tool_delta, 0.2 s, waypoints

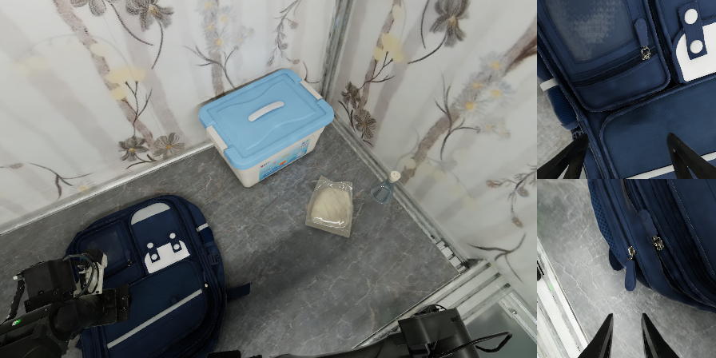R -109 705 -63, -38 93 -3, -8 0 100, 31. L -358 704 88, -7 95 29, 99 2 15, 85. Camera 787, 0 87 50, 100 0 0

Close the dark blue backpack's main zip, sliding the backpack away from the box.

R524506483498509505499 L506492536497502500501
